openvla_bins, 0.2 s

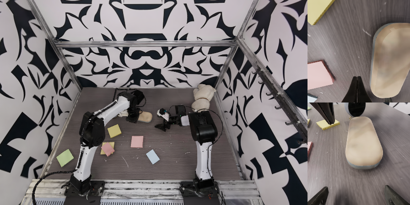R 29 132 1013, -89 11 44, 23 -73 64, 89. L -127 121 960, 2 59 81, 22 -79 57, 0. Camera 901, 0 -62 -78

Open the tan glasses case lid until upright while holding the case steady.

128 128 128 128 128 128 254 128 128 128 128 128 128 0
